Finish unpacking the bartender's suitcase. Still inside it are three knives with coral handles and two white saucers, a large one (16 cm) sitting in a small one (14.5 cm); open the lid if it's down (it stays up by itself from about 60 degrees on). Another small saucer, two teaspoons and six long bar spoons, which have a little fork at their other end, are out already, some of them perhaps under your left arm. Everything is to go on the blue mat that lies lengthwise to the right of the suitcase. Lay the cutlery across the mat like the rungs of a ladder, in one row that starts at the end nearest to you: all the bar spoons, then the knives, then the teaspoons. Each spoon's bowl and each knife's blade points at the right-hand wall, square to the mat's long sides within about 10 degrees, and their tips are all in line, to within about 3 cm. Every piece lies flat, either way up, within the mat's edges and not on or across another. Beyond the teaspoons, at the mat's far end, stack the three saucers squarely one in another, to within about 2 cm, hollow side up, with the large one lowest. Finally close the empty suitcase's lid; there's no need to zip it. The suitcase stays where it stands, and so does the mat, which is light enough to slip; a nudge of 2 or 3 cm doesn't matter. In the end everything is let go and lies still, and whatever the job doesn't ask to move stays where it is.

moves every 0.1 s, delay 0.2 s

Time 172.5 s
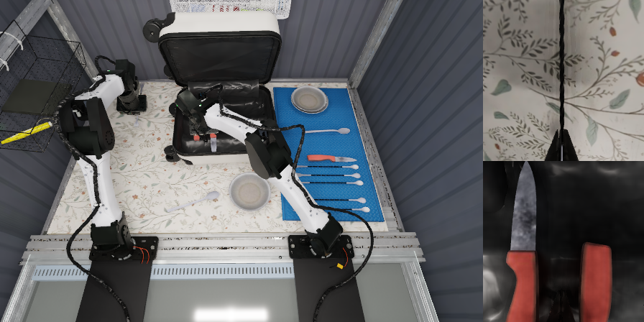C559 R467700408494586550599500512000 L397696423485595526599514507003

R501459505
R500463500
R501473495
R497475497503499502500
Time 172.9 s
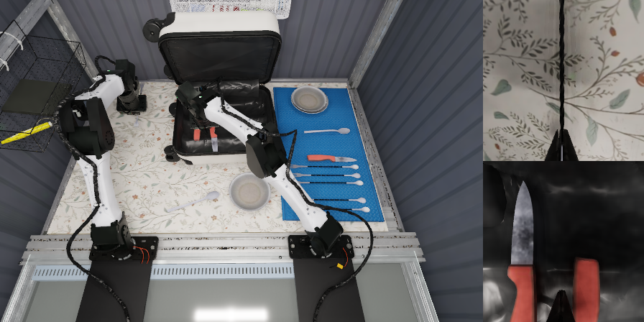C559 R468696411496588548599498511000 L397696423485595526599514507003

R494473500505499504500
R493472501505500504500
R494473501505500504500
R495472502505500504500
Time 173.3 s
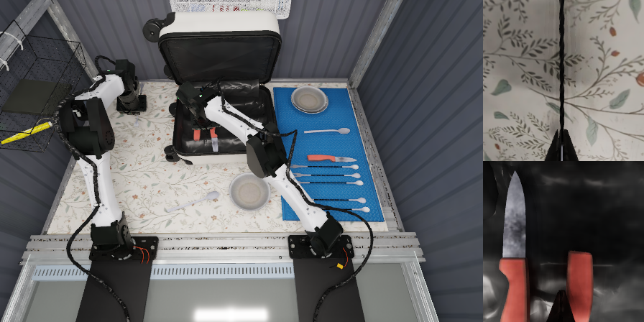C559 R469697409498589546599496512000 L397696423485595526599514507003

R496476502505500503500
R496478502504500503500
R497483502504500502500
R498490501
